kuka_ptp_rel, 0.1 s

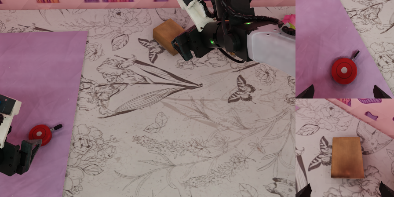R joints 19 133 99 -8 -16 -15, 566 -63 80, 59 50 -64, 65 -76 1, 90. L joints 13 68 21 -1 25 26, 292 298 71, 68 -28 -68, -39 -92 -1, 77. Camera -3 -1 703, 53 5 -85, 2 -100 -4

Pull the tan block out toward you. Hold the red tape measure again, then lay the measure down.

R: PTP_REL {A1 0.29, A2 2.00, A3 2.42, A4 -0.48, A5 0.21, A6 0.20}
R: GRIP(90.1)
L: PTP_REL {A1 -0.55, A2 1.84, A3 -0.10, A4 2.35, A5 -0.40, A6 -0.48}
L: GRIP(77.7)
